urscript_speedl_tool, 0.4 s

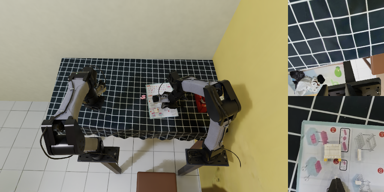R 107 854 447, -45 89 -10, -19 2 98, 1. L -251 742 382, 0 100 -1, 96 0 -28, 25. Camera 879, -1 85 52, 100 1 0

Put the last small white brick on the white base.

speedl(in_tool([-0.001, -0.001, 0.002, 0.00, 0.00, 0.00]), a=5) # right
rq_move(250) # right
speedl(in_tool([0.000, 0.000, 0.000, 0.00, 0.00, 0.00]), a=5) # left
rq_move(182) # left
